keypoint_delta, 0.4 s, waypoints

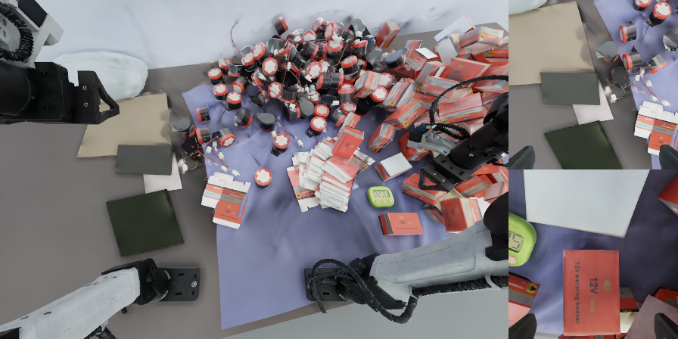R 471 463 192, 11 99 -8, 83 -5 55, 89. L -277 244 220, 0 87 50, 100 0 0, 94. Camera 561, 0 91 41, 100 0 0

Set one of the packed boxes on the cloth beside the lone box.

R504548499500498499494502492
